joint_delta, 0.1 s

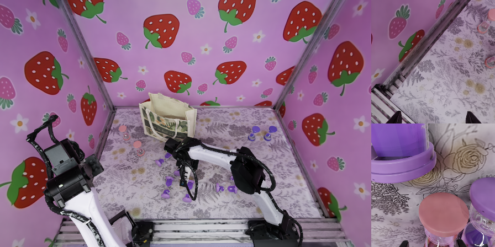R joints 56 131 108 -66 13 -112, 285 45 53, 21 -11 -97, 23 97 -6, 43. L joints 37 49 74 -76 1 0, 157 421 301, 51 38 -77, 60 -80 1, 61. Camera -117 67 880, 64 -1 -77, -1 -100 0

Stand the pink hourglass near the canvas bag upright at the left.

R500499473548497511499 L500500500501500500501
